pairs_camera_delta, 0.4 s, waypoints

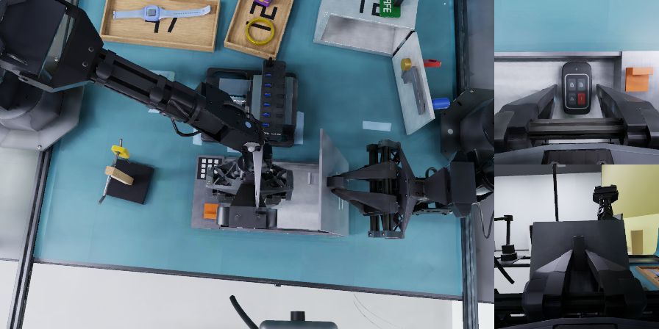R 144 30 585, -94 -12 -34, 5 -98 20, 14. L 2 80 756, -2 60 80, -100 -5 1, 51. Camera 790, 1 -20 -98

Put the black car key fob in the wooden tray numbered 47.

R: position x=+0 y=+0 z=+0 grip=-6 | L: position x=+1 y=+0 z=+0 rotation rx=+0.4 ry=+0.1 rz=+0.4 grip=-22
